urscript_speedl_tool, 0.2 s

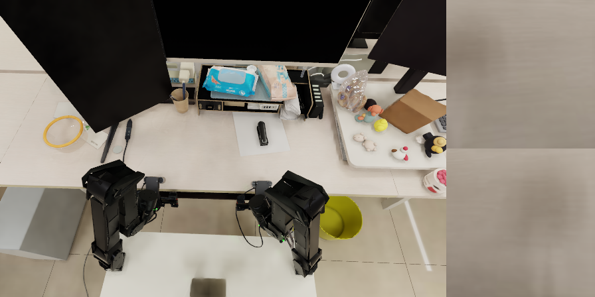R 124 962 345, -14 64 76, 99 15 6, 89. L -234 961 360, 20 63 75, 98 -16 -13, 89. Camera 980, 0 86 50, 100 0 0

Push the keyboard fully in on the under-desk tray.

speedl(in_tool([-0.023, 0.090, -0.006, -0.39, -0.04, -0.04]), a=5) # right
rq_move(0) # right
speedl(in_tool([-0.028, -0.084, -0.009, 0.40, -0.06, -0.02]), a=5) # left
rq_move(0) # left
